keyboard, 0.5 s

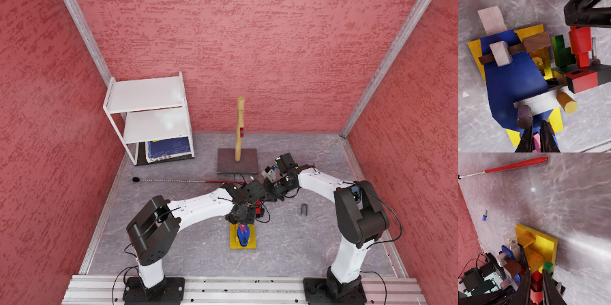R 128 828 434, -67 74 -2, 74 67 0, 13. L 62 821 340, 19 97 13, 96 -15 -24, 8. Camera 901, 1 77 63, 100 -1 0

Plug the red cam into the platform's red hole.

R> f3 x13 L> x1
